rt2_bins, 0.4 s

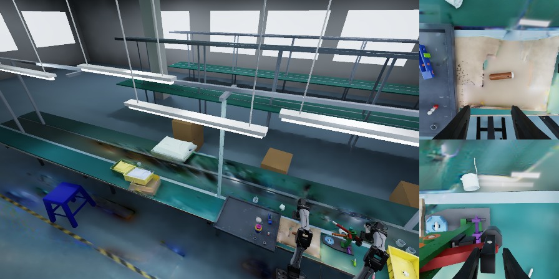R 406 -343 181, 41 4 -91, -10 -99 -9, 31. L 406 176 216, 28 -4 -96, -9 -100 2, 53. Camera -861 589 1754, 80 25 -54, 30 -95 0

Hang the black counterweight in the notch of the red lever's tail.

0 127 129 129 129 128 128 166 128 128 128 128 128 128 107
